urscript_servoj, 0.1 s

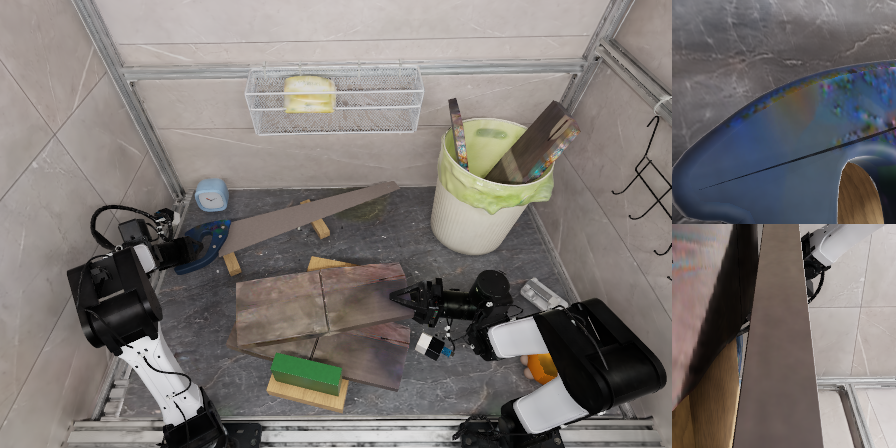R joints 16 88 16 73 -68 -88, 233 -77 188, 10 99 1, 1 -1 100, 19. L joints 29 114 68 -9 36 8, 459 439 72, 69 -29 -66, -2 -92 39, 27. Camera -134 34 876, 64 1 -77, 0 -100 -2
servoj([0.2771, 1.5362, 0.2860, 1.2779, -1.1873, -1.5398]) # right
rq_move(203) # right
servoj([0.5007, 1.9838, 1.1926, -0.1612, 0.6209, 0.1465]) # left
rq_move(182) # left

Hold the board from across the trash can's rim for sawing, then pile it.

servoj([0.2765, 1.6182, 0.2736, 1.3385, -1.2148, -1.5842]) # right
rq_move(255) # right
servoj([0.4952, 2.0382, 1.1692, -0.0782, 0.6012, 0.1327]) # left
rq_move(255) # left
